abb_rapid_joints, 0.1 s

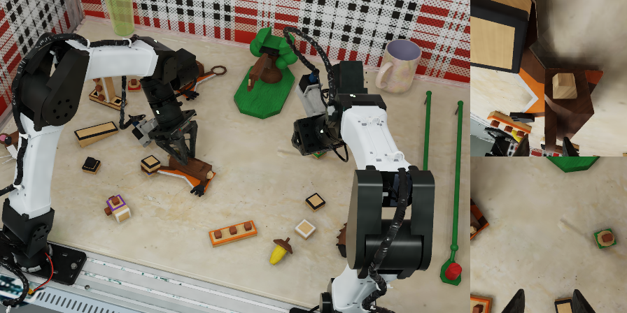R joints 15 81 63 -41 -20 -16, 323 -163 153, 38 44 -82, 62 -78 -13, 40. L joints -24 117 86 -66 31 -103, 287 81 61, -30 -43 -85, 95 -21 -23, 30. Camera -397 -216 952, 62 17 -77, 27 -96 0
T_ROB_R: MoveAbsJ [14.6,81.5,62.8,-41.0,-19.5,-15.8], vmax, fine, tool0;
T_ROB_R: g_MoveTo 40.1;
T_ROB_L: MoveAbsJ [-24.0,116.6,86.3,-66.3,31.3,-103.4], vmax, fine, tool0;
T_ROB_L: g_MoveTo 29.8;

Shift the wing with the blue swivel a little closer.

T_ROB_R: g_MoveTo 40.5;
T_ROB_L: MoveAbsJ [-24.0,116.8,86.5,-65.8,31.4,-103.4], vmax, fine, tool0;
T_ROB_L: g_MoveTo 29.3;
